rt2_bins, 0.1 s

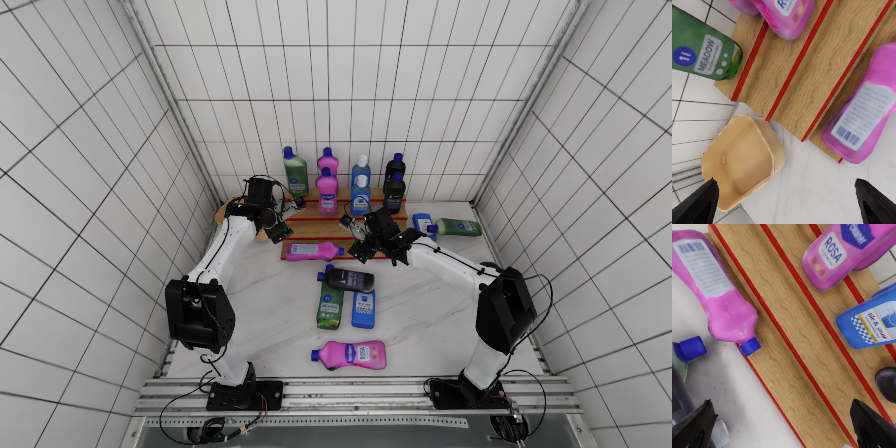R 412 -22 186, 63 35 -70, 74 -55 39, 92. L 457 235 223, 63 -14 -76, -71 -49 -50, 91. Camera -120 54 889, 64 0 -76, 0 -100 -1

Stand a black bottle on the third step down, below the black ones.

0 121 133 125 122 135 136 0 126 132 128 133 134 125 1
